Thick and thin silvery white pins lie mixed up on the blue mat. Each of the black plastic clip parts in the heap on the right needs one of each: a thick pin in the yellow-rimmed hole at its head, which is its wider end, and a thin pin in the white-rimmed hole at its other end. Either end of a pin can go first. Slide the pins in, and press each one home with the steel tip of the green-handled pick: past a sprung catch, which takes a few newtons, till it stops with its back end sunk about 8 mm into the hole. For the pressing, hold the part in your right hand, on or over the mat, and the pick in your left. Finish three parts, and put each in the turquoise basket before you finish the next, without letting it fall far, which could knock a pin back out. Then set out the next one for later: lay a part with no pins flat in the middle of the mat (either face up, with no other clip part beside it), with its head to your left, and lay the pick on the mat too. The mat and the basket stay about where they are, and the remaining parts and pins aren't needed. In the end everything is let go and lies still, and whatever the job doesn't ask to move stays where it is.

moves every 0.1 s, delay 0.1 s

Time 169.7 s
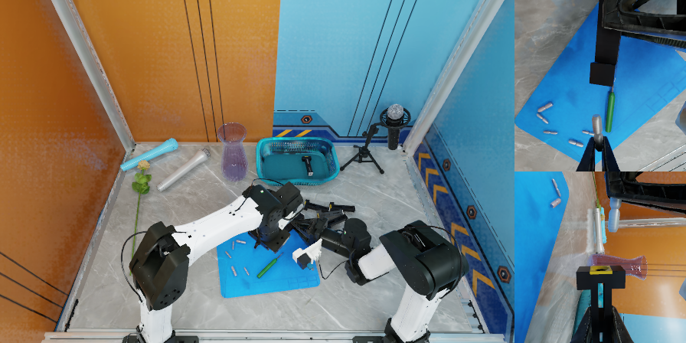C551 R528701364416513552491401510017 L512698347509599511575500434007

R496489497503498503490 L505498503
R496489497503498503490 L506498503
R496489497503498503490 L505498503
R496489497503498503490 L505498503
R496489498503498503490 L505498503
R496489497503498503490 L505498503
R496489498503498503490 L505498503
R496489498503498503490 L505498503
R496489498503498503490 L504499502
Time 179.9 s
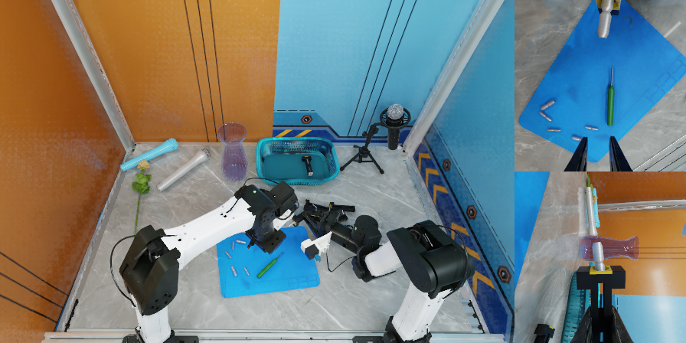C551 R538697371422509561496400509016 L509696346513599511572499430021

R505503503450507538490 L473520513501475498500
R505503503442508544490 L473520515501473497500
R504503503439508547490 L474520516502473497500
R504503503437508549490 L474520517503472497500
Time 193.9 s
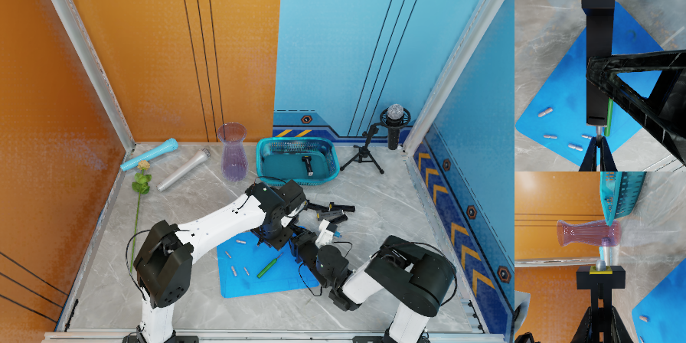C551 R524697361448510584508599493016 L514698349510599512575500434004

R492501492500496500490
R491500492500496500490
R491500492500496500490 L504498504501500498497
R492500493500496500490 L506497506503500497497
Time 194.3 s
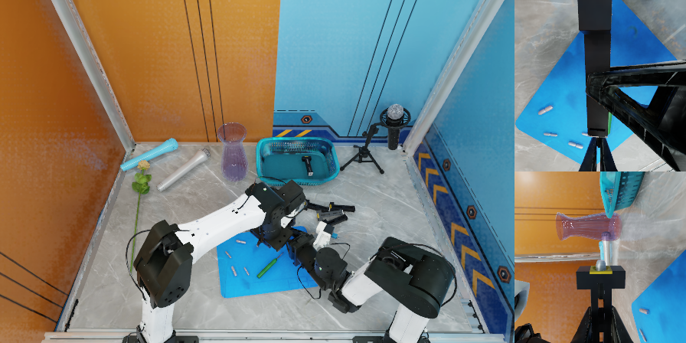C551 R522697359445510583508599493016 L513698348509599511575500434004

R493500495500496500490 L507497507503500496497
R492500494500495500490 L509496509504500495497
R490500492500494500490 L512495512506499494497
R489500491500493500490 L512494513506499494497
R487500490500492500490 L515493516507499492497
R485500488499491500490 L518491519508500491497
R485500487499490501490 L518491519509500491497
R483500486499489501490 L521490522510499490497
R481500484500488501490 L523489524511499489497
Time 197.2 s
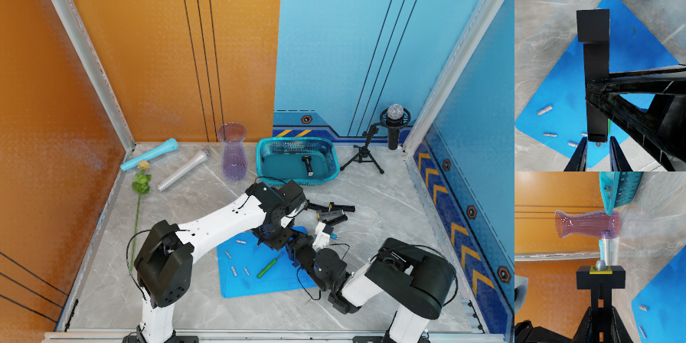C551 R521697359444511582508599492016 L513698348509599511575500434022

R531500526501511500490 L497498498
R537500529500513500490 L495497495
R536500526501512500490 L493496494
R537500525500512500490 L494497494
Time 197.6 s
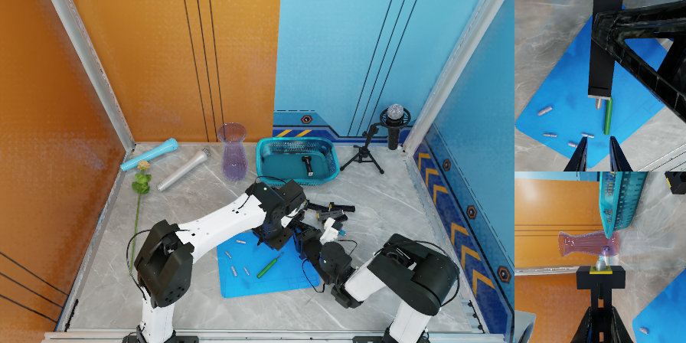C551 R530697366454511588507599492016 L513698348510599511575500434022

R538500524500512500490 L494497495
R537500522500512500490 L495495496
R539500521500512500490 L496494496
R540500520500512500490 L496494496
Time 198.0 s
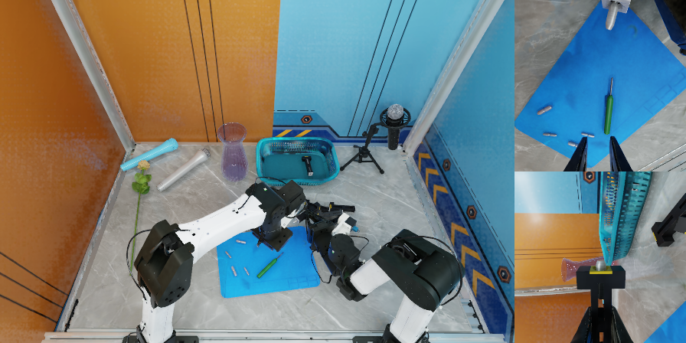C551 R541697373465511593506599491016 L513698348509599510575500434022

R540501519500512500490 L496494496
R527501512500508500490 L500509494503502496500
R513501505500504500490 L503523492505504494500
R504501502 L504521492504504495500
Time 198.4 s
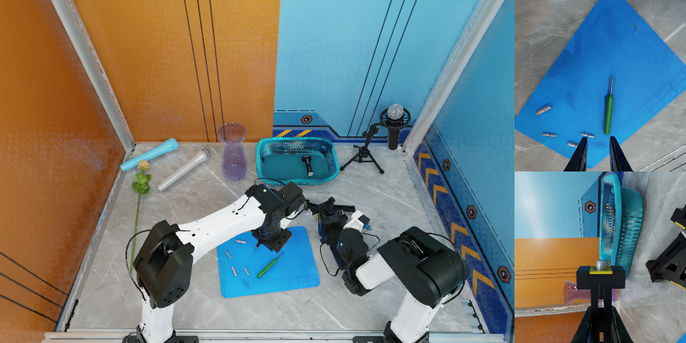C551 R552697378477511597504599490016 L512701347509599510575500433022

R503501501 L511520498505504493505
R503501501 L515516504506504492505
R503501501 L512521502505504493500
R503501501 L510520501505504495500
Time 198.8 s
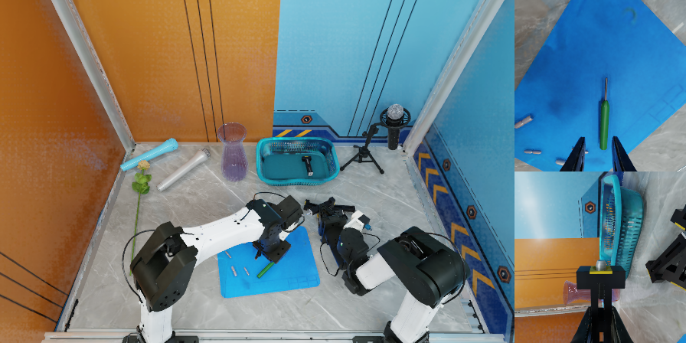C551 R553697378477511597504599490016 L514709344512599511572499431026

R503501501 L509514502504503495500
R503501501 L506513502502502498500
R503501501 L502513501
R502501501 L499515499499501502500
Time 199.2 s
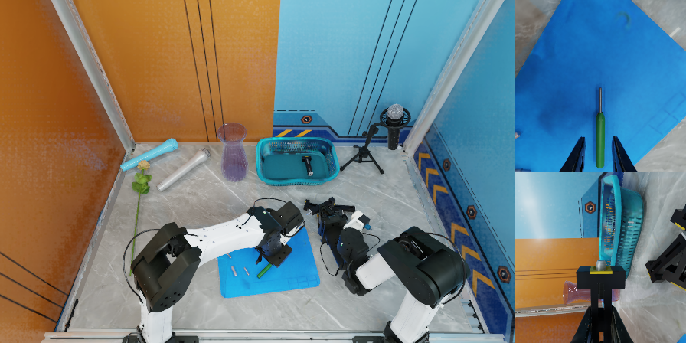C551 R553697378477511597504599490016 L516713345516598514571498429026

R502501501 L497515498499501503500
L497515497498501503500
L497514497498501503500
L497513498
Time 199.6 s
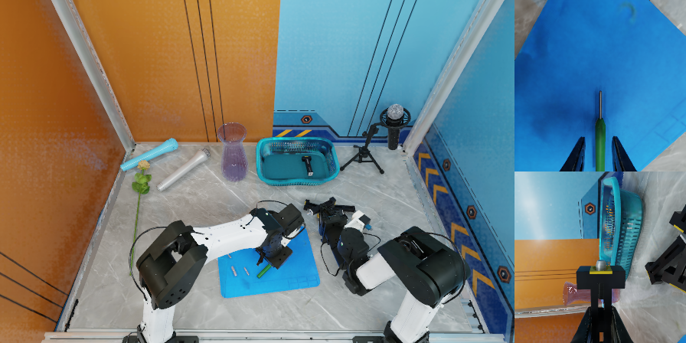C551 R553697379478511597504599490016 L516717345514598512571499429026

L497510498
L498507498
L497506498
L497506498
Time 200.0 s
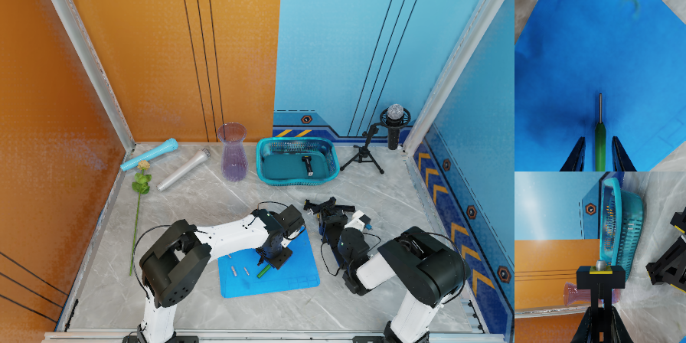C551 R553697379478510597504599491016 L516718345513598511571499429026

L496506497
L496506497
L496506497
L496506497
L496506497
L496506497
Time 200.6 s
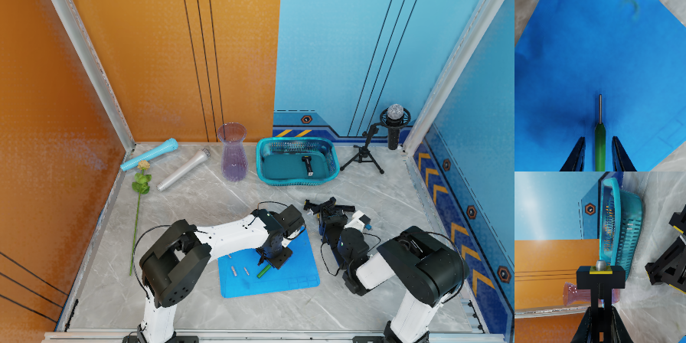C551 R553697379478510597504599490016 L516719345513598512571499429026

L497505497
L498502499
hold
hold
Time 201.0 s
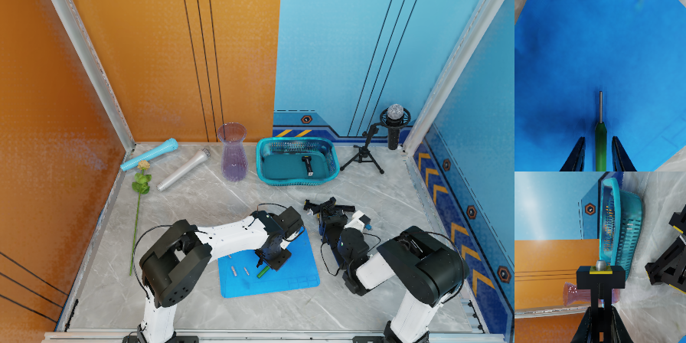C551 R553697379478510597504599490016 L515720344512599511570499429026

hold
L498501497
L497501495
L497500495
L500499497500500500500
L501499499500500500500
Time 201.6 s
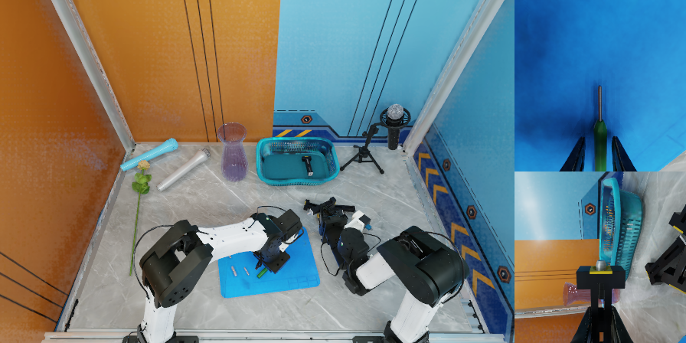C551 R553697379478510597504599490016 L514722343511599510570499429026

L501500500
L500503499499499501500
L499505499
L499507499499499502500
L499507498498500502500
L498507498
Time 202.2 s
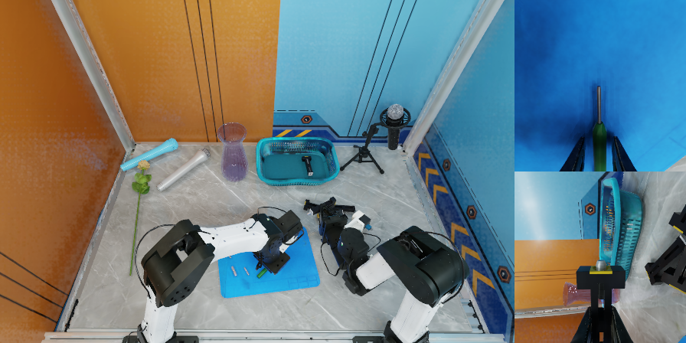C551 R553697379478510597504599490016 L514723342510599509570500428026

L500500500500500500500
hold
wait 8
L500500500500500500474
L500500500500500500474
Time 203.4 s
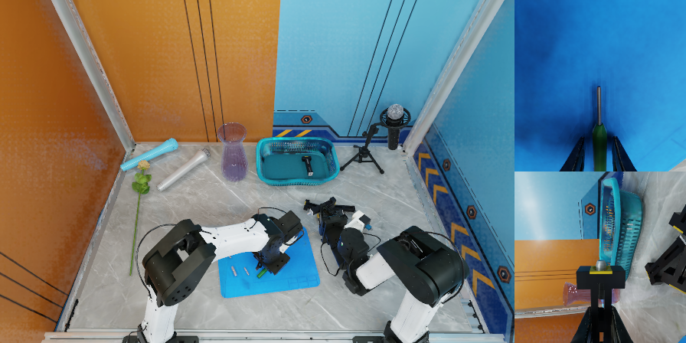C551 R553697379478510597504599490016 L514723342509599509570500428019

L500500500500500500490
L499500500500500500490
L500500500500500500490
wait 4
R490500496500497500490 L499493500
R481500492500494500490 L499486500
R471500487500491500490 L497472499500498500490
R464500483500489500490 L496457499500496500490
